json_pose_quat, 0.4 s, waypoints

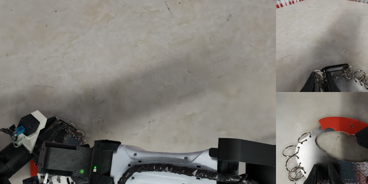R 185 165 19, 1 47 -88, 100 -2 1, 20. L 310 164 32, 44 -80 -41, -87 -50 4, 20. Camera 142 7 773, 23 -7 -97, -32 -95 -1
{"right": {"position": [0.185, 0.165, 0.019], "rotation": [0.170, -0.692, -0.679, -0.177], "gripper": 0.020}, "left": {"position": [0.310, 0.164, 0.032], "rotation": [0.285, 0.732, -0.412, 0.462], "gripper": 0.020}}

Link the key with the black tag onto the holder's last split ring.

{"right": {"position": [0.185, 0.162, 0.016], "rotation": [0.164, -0.694, -0.681, -0.163], "gripper": 0.021}, "left": {"position": [0.313, 0.164, 0.038], "rotation": [0.286, 0.722, -0.416, 0.473], "gripper": 0.000}}
